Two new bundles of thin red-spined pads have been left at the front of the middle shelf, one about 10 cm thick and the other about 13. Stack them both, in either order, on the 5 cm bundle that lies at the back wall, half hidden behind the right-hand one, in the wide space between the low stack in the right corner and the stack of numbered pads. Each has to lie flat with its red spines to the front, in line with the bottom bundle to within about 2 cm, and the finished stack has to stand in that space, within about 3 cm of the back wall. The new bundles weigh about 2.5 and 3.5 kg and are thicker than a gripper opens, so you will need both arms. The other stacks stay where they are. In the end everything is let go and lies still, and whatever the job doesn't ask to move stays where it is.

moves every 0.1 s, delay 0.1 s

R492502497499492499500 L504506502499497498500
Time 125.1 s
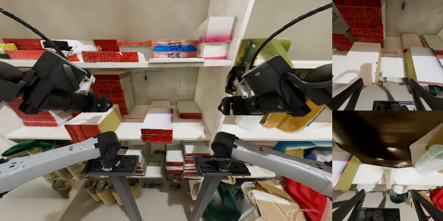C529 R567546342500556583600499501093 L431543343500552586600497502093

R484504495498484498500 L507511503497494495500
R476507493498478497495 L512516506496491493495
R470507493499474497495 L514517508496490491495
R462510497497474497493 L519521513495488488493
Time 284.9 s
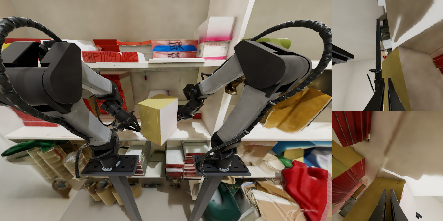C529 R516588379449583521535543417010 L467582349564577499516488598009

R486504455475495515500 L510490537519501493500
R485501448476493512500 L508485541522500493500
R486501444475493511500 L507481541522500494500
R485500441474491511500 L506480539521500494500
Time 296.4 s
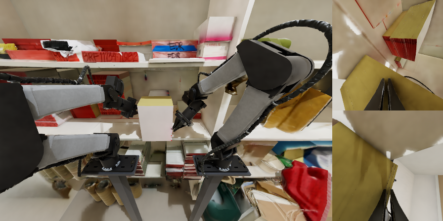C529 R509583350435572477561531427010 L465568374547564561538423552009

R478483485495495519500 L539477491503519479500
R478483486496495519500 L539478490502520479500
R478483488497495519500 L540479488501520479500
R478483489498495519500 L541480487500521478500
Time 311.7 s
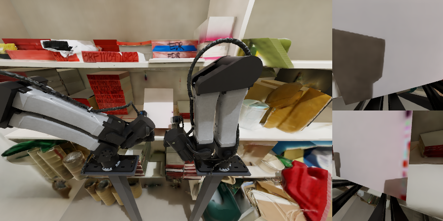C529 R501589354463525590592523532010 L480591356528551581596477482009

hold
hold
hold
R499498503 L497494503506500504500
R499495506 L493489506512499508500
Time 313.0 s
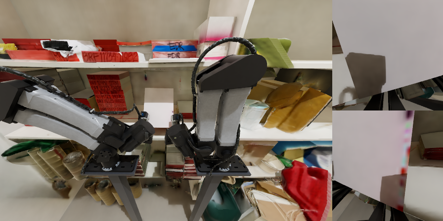C529 R502588357463526589592521532010 L478589357524542588597495477009

R503441511512518527500 L491434517523482490500
R505441509513518525500 L490433515522484493500
R507439507514519523500 L490429512522485494500
R509438505514520522500 L490425510521486495500
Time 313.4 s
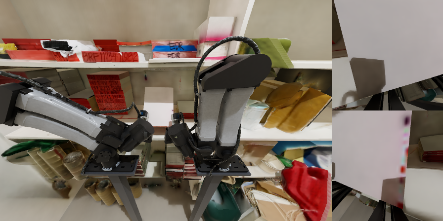C529 R502585356463522590592520533010 L477586356524539589597498475009

R509438504513521523500 L489423509522487493500
R510440504511521523500 L489423508521488490500
R510443505509521523500 L489425508521488486500
R509444505508520523500 L488427507520488484500
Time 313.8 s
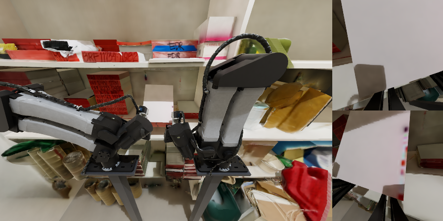C529 R502578354464514592592520533010 L477578355526535590596501472009

R509445506506519525500 L488426507520487480500
R509446506505518526500 L487425507518486477500
R508446506503517528500 L487426508517486474500
R508447507502516529500 L486427508515485472500
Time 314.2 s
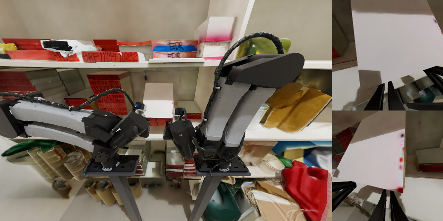C529 R502570353467508594592527530010 L477571354532528591595495468009

R507447507501515530500 L486428508513485469500
R506448507500514530500 L485429508510484468500
R506448508499513531500 L485430509508484464500
R506449509499512531500 L485432509506485462500
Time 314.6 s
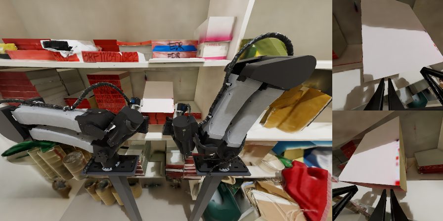C529 R502562353469503595588539527010 L477563354534521591593482469009

R505451509498511530500 L485435510504485461500
R504453510498510529500 L485438510502485461500
R503453511498508529500 L486439511501484460500
R503454512499507528500 L486441511499485459500
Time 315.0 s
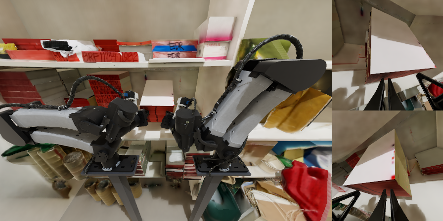C529 R502555354472500596583550524010 L477556354535517592589465473009

R501456514499506526500 L487444513499485459500
R501457516500505526500 L489447515498486459500
R501459518501505524500 L491450516498487460500
R500461518501504522500 L493453516499489462500
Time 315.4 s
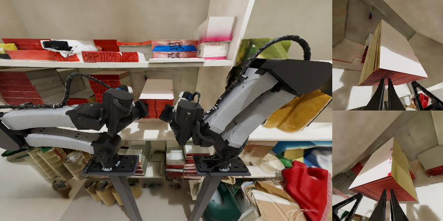C529 R501548357475496597575562522010 L476547358528511595578439484009

R500462519502504519500 L496455515499491465500
R499463519502503517500 L498457515500493466500
R500467520502504514500 L499462515501494470500
R500470520503503512500 L500467515501495474500
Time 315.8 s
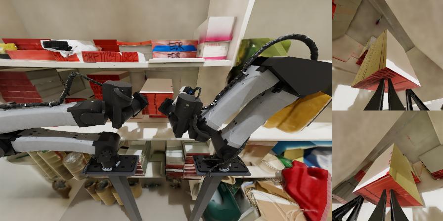C529 R501542362480493598570569519010 L475540363522507597564423492009

R499478518502503508500 L500475514501496480500
R499484517502502505500 L501482513501497485500
R498489515501502503500 L501488511500497487500
R498493514 L501492510500498489500
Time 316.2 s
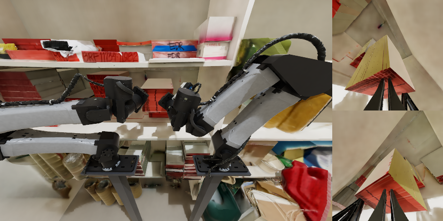C529 R501539366482491598568570519010 L474538367517506598556417495009

R498494514501502501500 L501493510500498490500
R497494514 L501493510500499491500
R496495515501501500500 L502494511500499491500
R497496515500501499500 L503495510500499492500
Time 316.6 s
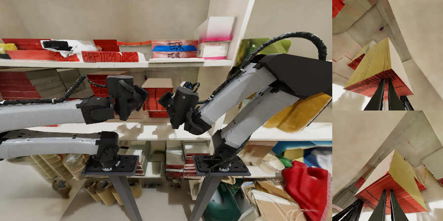C529 R501539369483490598568571519010 L473537370514505599551414497009

R496497515500502498500 L503496510500500492500
R496498515 L503497510500500493500
R495498515500501497500 L503497511500500493500
R495498515 L505497510500501493500
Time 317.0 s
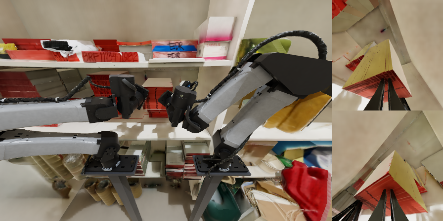C529 R501539372484490598569570518010 L473537373511504599547412499009

R495498515500500497500 L505497510500501493500
R495498515 L505498510500502493500
R495498515 L505498511500502493500
R495498515499500497500 L505498511500502494500
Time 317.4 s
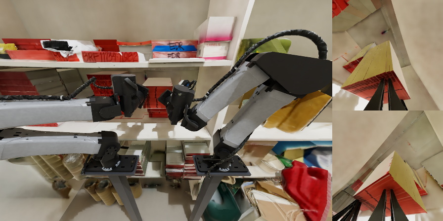C529 R501539375484489598571568519010 L472537376508504600542409500009

R495498515 L506498511500502494500
R495498516 L506498510500503494500
R495498516500500498500 L506498511500503494500
R495498516 L506498511500503494500
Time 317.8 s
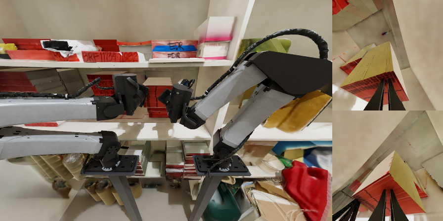C529 R501539378485490598572567518010 L472536378507503600539408500009

R495498515500500498500 L505500510500502495500
R496498514 L504501508500502496500
R497498511 L504501506500502497500
R497498509 L504501504499503498500
